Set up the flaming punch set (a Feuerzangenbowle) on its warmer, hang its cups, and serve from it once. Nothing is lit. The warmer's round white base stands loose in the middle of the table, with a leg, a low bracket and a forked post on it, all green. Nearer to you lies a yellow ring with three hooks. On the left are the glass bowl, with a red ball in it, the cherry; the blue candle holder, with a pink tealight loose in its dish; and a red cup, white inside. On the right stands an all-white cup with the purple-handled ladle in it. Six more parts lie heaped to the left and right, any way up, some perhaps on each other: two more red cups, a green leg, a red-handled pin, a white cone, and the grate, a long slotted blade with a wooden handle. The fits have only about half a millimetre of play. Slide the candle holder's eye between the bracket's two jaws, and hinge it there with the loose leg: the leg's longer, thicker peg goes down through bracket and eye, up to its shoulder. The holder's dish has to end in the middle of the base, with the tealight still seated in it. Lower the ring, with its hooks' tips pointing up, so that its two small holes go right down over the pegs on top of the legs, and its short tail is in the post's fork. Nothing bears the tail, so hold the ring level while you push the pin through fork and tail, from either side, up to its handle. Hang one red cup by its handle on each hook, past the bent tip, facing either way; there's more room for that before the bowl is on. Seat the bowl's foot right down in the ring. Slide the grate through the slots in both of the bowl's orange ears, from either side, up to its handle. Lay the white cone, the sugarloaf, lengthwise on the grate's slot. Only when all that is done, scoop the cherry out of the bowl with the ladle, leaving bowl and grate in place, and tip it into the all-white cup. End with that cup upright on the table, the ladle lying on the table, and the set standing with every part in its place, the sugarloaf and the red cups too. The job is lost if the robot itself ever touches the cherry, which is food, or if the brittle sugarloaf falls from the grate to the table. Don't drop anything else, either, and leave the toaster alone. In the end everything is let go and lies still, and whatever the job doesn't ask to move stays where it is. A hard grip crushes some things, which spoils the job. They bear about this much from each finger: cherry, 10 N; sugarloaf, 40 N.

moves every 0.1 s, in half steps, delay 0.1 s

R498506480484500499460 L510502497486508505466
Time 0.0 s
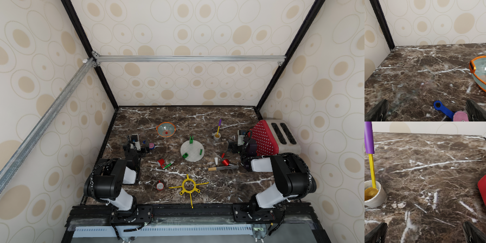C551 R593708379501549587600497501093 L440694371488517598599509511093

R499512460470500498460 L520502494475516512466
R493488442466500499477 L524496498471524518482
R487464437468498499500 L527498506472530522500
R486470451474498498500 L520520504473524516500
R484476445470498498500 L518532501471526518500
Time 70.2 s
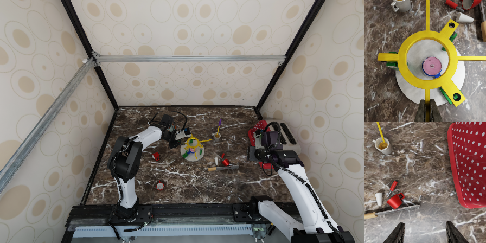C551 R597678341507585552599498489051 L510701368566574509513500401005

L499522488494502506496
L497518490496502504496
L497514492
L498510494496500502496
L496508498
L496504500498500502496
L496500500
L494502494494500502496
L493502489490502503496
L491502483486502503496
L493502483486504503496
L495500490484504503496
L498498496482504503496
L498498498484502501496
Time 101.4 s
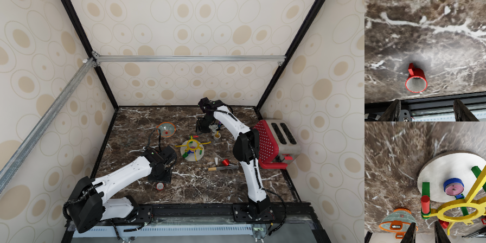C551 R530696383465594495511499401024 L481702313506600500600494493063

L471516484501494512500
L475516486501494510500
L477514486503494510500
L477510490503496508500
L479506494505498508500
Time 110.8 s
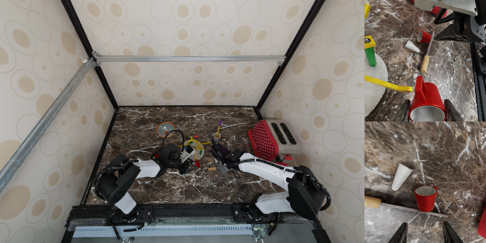C551 R570706340524588542579457544044 L526702334589544510529462412039

R502510506
R502512506
R502510504
R502508502
R502508500
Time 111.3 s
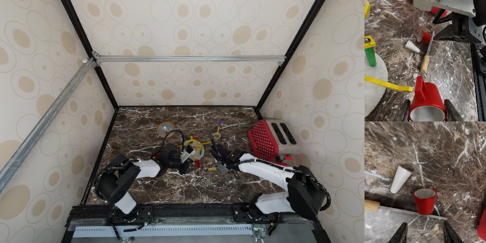C551 R570707340524587544579456543044 L526702334589544510529462412039

R502506500
R500504498
R500502498
hold
hold
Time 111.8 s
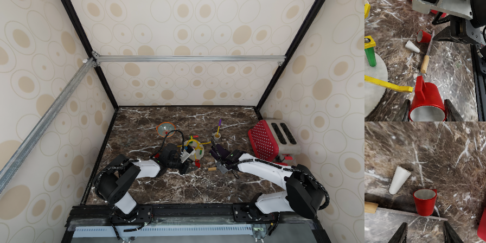C551 R571708341525586544578455543044 L526702334589544510529462412039

R501518514502498502500 L498506502498498502500
R500534530504496504500 L498508504
R507546532 L496510506
R504546530502498502500 L497512508496496502500
R500536524 L497510510
R498530520500498504500 L497508512
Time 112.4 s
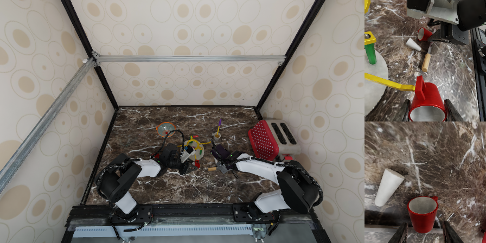C551 R574714343527586543578454543044 L526703334589546509529461413039

R497518510 L499502516502496502500
R494510506 L499498518506498500500
R492504503 L499502518512498499500
R492504501 L495508518518498501500
R494504498 L497508516522500500500
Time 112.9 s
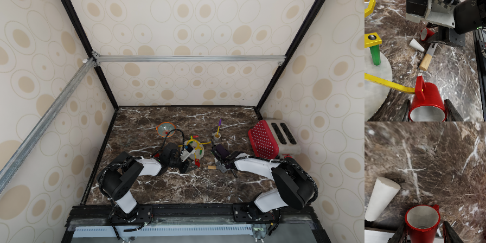C551 R574717346527586544577453543044 L526704336588546510530462413039

R494504496 L495506518526500500500
R496504496 L494508521528500500500
R496504498 L492510523530498500500
L492508521534496501500
L493506519536496501500
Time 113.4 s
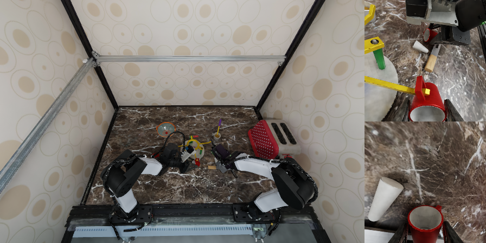C551 R574718346525586544578455544044 L526706338588545513528470409039

L495502516538496503500
L497502516538498503500
L495502516536498503500
L495504512532498501500
L493506511526498502500
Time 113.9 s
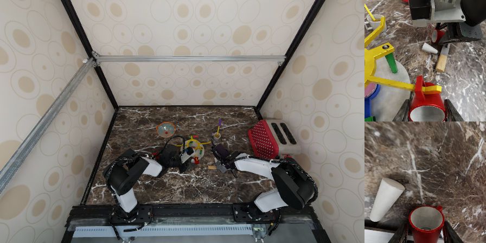C551 R573718346525587544578456544044 L525708342587544522530489405039

L493508511522498502500
L494506506516498501500
L494504502512498501500
L494502496508498501500
L494502496506498502500
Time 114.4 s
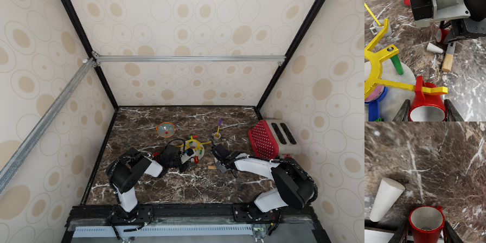C551 R573718346525587544578456544044 L525709343587543526530497405039

L494502494
L494502494
L496502494
L498500496
L498502496
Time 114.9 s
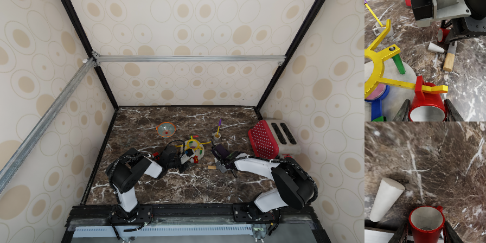C551 R573718346525587544578456544044 L524709343586542528531500405039

L498502496
L498502496
hold
hold
hold
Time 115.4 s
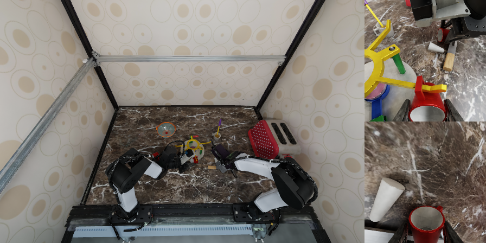C551 R573718346525587544578456544044 L524709343586542528531501405039

hold
R500498500500500500487 L500502498500502500524
R500498500500500500487 L500502500500502500524
R500500500500500500493 L500500500500500500515
R500500500500500500494
R500500500500500500494
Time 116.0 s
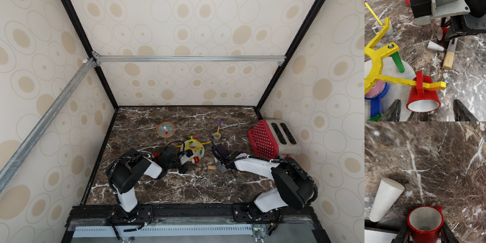C551 R573718346525587544578455544037 L524709343586543528531500405062

R500500500500500500495
R500498500500500500505 L485498489498504500500
L468498478494506502500
L447488470490506505500
L440480475490502505500
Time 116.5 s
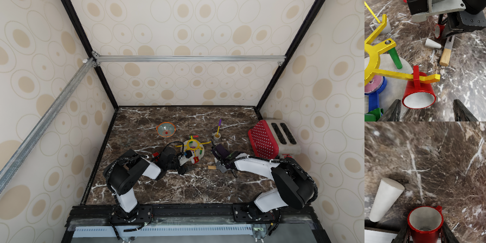C551 R573718346525587544578455544037 L522709341586544527530499405062

L448482480490500505500
L469484484492502503500
L485488487494502502500
L491486493498502500500
L494480498
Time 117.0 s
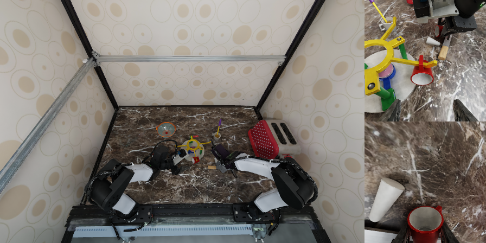C551 R573718346525587544578455544037 L514703339585545527531499405062

L496480500500502498500
L496480502502502498500
L498478506
L501474508504502496500
L501472510504502496500
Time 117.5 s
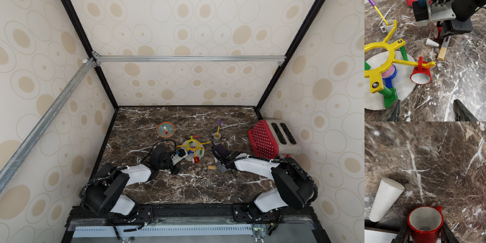C551 R573718346525587544578455544037 L513701338585545527531499405062

L505474510506502494500
L505478510504502496500
L505480510504502496500
L505480510504500496500
L505480512504500496500
L505480512504500496500
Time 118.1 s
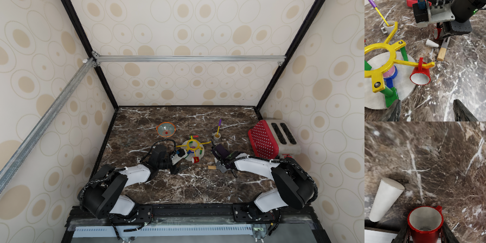C551 R573718346525587544578455544037 L513700338585544527531499405062

L505484510
L502488506
L502494502
hold
hold
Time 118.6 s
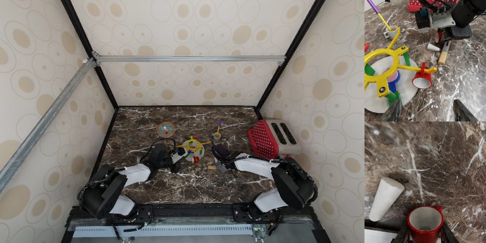C551 R574718346525587543578455544037 L513698339586543528531500405062

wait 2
R491474509504496504500 L485496513498484500496
R483448515509494507500 L468490527498468502500
R470432530519490517500 L456498530496454504500
R461430539528486524500 L448516524495448508500
R459446539530484526500 L443540515489444511500
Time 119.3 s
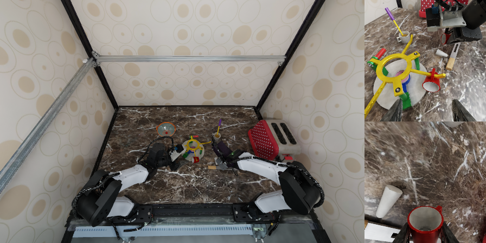C551 R571710349520585550579456543037 L511693343583540539542502409059

R455454544534482529500 L443546515487442511500
R455462544534482529500 L445542512489442509500
R455466542534482529500 L445538514491440509500
R451462546537482531500 L443538513493438509500
R450460548541482533500 L443536513493438509500
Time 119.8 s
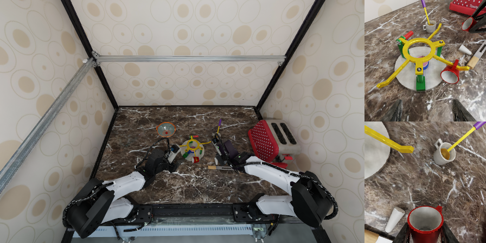C551 R566702355504577564581460542037 L504696345568544558565500424059

R450458548541482533500 L441536513493438509500
R450454548543482535500 L439536513493438509500
R449454546539482533500 L439538509493438511500
R453458542536484529500 L436538507493438511500
R453464538532486526500 L436540505493438511500
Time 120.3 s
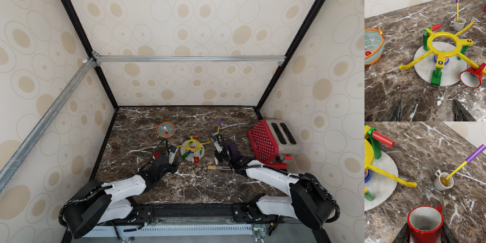C551 R560698361487563577584465542037 L498698346547547575585500447059

R455478534526488522500 L436538507495438510500
R458496521517490515500 L440534507495438512500
R457508511511492511500 L442524509497438512500
R468506507509494507500 L444518508499438510500
R474502502507494508500 L440522505499440512500
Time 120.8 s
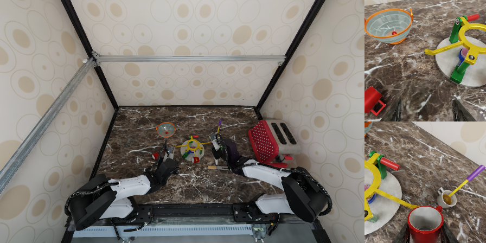C551 R554696367479552583585467542037 L492703346521552583597502475059

R484496501507496508500 L436526501499440514500
R486496501507496508500 L436526497499440516500
R486498501507496508500 L438522497499442516500
R488498499506496506500 L435518495499442516500
R488500499504498506500 L431518495499442518500
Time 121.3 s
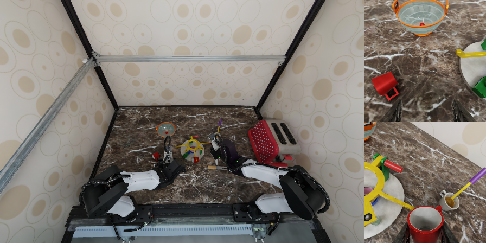C551 R553696367477551583584468543037 L486706348491555583600503509059

R490498501 L429518494500442520500
R494496502 L429518492500444522500
L429516490500446522500
L427514492500446522500
L425512494500448524500
